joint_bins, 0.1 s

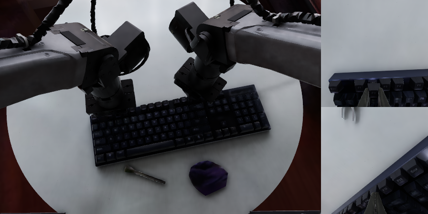R joints 34 114 81 -53 -3 72, 310 -86 42, 3 9 -100, -61 -79 -9, 2. L joints -39 107 73 -54 -3 -48, 270 99 47, 6 2 -100, 16 -99 -1, 15. Camera 65 -1 555, 38 -1 -92, -1 -100 1

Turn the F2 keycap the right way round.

128 128 128 128 128 128 5 128 128 128 128 127 128 21
